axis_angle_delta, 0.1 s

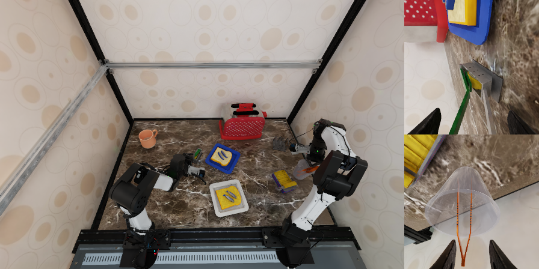R 310 -501 134, -12 -23 -97, 86 -51 1, 38. L 377 121 58, 78 -39 -50, -44 23 -87, 75. Camera -121 66 879, 64 -1 -77, -1 -100 0

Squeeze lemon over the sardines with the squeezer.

right position: -1.5 1.5 5.7; rotation: 0.41 -0.62 -0.67 10.0; gripper: 4.0
left position: 0.6 -0.3 0.1; rotation: -0.59 -0.79 0.18 2.1; gripper: 6.3
